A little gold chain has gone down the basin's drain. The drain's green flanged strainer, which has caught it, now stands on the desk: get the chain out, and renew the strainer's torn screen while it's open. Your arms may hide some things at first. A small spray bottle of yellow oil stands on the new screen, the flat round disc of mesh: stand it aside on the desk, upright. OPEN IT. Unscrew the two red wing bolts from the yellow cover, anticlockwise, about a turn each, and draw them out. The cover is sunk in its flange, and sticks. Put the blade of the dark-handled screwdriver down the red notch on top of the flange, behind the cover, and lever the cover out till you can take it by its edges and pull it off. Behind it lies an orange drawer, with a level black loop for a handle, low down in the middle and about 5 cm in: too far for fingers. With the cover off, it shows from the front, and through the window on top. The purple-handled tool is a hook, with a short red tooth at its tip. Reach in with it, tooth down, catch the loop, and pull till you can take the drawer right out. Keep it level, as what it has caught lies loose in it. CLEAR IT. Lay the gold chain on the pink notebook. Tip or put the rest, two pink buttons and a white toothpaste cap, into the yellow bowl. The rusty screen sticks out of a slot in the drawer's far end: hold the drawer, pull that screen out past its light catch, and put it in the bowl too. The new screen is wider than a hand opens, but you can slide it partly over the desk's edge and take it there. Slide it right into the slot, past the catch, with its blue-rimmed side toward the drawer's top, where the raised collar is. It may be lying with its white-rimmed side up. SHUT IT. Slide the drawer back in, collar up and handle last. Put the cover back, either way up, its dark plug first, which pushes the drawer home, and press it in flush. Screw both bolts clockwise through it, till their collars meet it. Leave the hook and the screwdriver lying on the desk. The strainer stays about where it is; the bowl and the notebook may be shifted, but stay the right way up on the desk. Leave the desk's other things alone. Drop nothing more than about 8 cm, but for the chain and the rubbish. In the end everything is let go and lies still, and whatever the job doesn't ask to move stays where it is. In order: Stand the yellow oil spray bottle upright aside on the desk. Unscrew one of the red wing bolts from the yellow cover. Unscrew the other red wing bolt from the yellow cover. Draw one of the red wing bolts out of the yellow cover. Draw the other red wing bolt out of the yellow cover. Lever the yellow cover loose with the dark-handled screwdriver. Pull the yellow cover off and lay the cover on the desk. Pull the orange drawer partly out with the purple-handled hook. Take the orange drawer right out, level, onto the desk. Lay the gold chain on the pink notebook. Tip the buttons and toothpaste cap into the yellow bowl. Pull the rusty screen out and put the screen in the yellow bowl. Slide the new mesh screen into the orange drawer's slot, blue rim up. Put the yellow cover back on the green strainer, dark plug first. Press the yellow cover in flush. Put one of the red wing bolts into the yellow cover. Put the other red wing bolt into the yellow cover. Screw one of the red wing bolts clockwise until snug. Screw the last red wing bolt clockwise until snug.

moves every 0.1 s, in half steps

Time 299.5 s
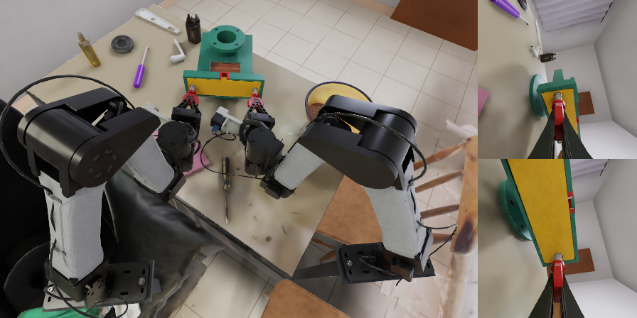C563 R516627359501500600519402500010 L473626359501502600520402502010

R498498514 L504500518
R499498520 L505502520
R499496520 L505502520
R499496522 L507502519
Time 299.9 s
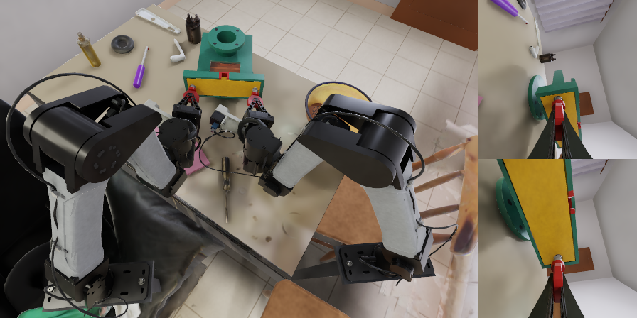C563 R516627360503500600519402499010 L473627361501501600519402501010

R499496518499498524490 L506502511
R498498512501496548490 L505500509
R499498508503496594490 L505502509499500549491
R499498508504496629490 L505502509499500597491
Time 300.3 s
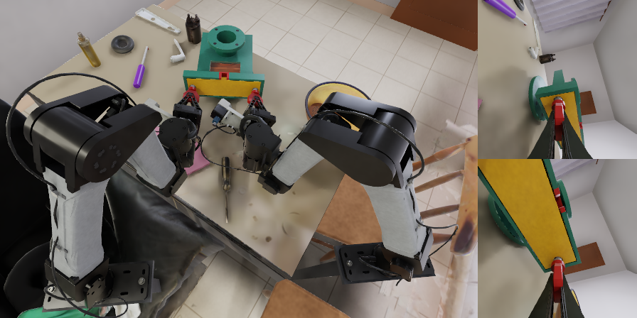C563 R515627361503500600543409499010 L473627362501501600529404501010

R499498508503496653491 L506500511501500635491
R499498508503496665491 L506502511501500655491
R499498508504496671490 L505502509501498665491
R499498508504496673490 L505504509501498669491
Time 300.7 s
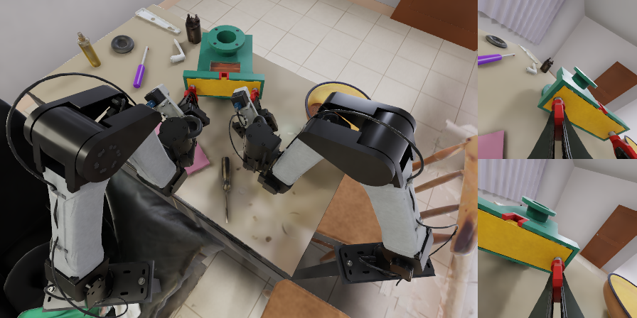C563 R515627361502500600593464498010 L473626362501501600584446499010

R499498508504496673490 L503504510500498672491
R499498508504496673490 L503506510500498674491
R501498508504498675490 L501506510500498674491
R501498508502498675490 L501506510500496674491
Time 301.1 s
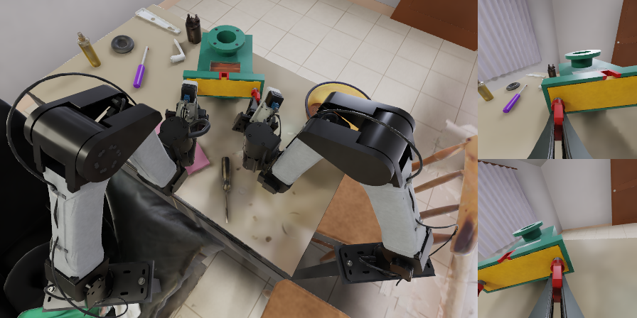C563 R515627362502500600590544498010 L474626362502501600597525498010

R501498508502498675490 L499506510502496673491
R503498508504498673490 L499508510502496673491
R503498508504498673490 L497508508502496673491
R503500508504498673490 L497506508502496671491
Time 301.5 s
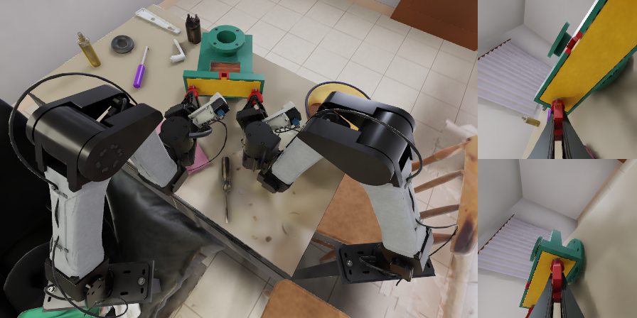C563 R515627362502500600527596499010 L474626362503501600546589498010

R503500508501498625516 L497506508499496623517
R503500506501498577516 L497504508499496577517
R503500506501498538513 L495504507499496538512
R505500505501498520500 L488514500495494521500
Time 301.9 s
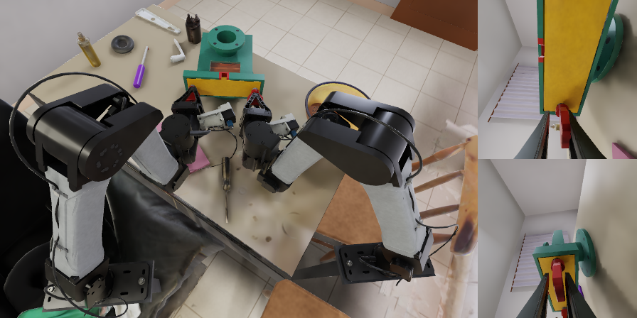C563 R515627362502500600487599500025 L475625364504499600508600501025

R505500505499498510500 L486516498493494511500
R505502505 L486516498495494507500
R505502505498500454540 L486514498494496456540
R505502503499502405540 L488512498493496406540
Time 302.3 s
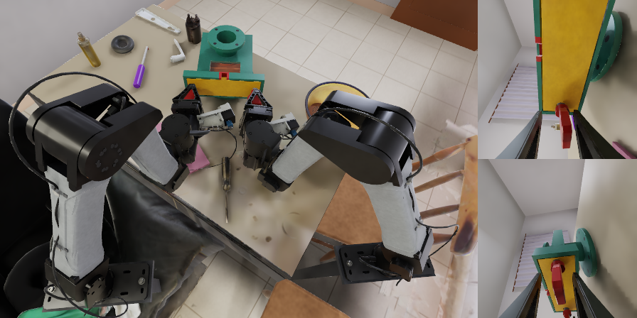C563 R515627363501500600491600500055 L475625364504500600513599500055

R502500502497502363519 L490512497491498366519
R502500500498502343500 L492512497491500346500
R502500500499502333500 L494510497493500335500
R502500500498502327500 L492508497492500329500
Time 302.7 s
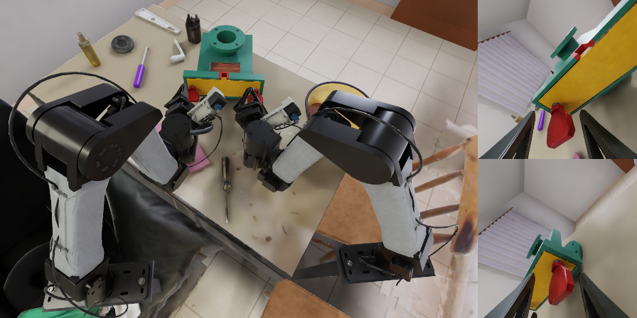C563 R515627363501500600558582499064 L475626364504500600574567497065

R502500500498502325500 L492508497492500327500
R502502500498502325500 L494508497492500325500
R502502500497502323500 L494508497492500325500
R502502500497502323500 L494508497492500325500
